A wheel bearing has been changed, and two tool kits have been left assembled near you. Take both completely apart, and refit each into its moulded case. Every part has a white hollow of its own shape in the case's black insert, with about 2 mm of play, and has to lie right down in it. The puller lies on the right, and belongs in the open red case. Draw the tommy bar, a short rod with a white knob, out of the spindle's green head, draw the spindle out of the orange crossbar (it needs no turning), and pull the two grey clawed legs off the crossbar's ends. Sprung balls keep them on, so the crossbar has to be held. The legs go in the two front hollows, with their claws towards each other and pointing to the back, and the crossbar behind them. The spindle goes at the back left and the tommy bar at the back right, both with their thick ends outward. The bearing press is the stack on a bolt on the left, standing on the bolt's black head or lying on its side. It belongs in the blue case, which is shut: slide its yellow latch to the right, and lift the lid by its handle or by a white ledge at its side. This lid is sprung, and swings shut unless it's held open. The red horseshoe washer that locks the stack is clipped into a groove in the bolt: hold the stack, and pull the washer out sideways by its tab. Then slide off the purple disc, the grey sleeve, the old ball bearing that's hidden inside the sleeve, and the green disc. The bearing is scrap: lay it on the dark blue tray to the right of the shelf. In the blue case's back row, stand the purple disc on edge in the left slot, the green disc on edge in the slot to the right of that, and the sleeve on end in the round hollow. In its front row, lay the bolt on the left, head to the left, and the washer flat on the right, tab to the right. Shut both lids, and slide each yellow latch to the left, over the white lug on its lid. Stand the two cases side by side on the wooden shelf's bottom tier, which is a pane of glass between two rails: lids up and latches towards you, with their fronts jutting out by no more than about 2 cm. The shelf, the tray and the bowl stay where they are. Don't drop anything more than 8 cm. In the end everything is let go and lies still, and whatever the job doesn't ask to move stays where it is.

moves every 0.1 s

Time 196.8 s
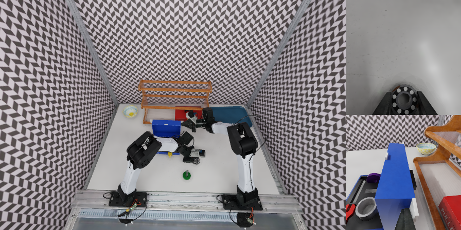C550 R513700395404525513513500599000 L539727341567571480472500404035

hold
hold
hold
hold
hold
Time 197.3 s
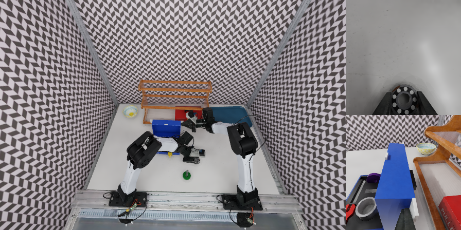C550 R513700395404525513513500599000 L539727341567571480472500404035

L500501499499500501520
L500501499499500501520
L500500499499500501514
hold
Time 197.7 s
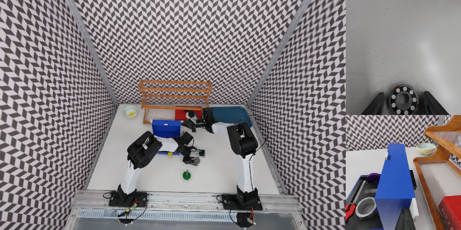C550 R513700395404525513513500599000 L539727341567572480472499404054

L500498500
L500498500
L500498500
L500498500
L499490501
L497482501
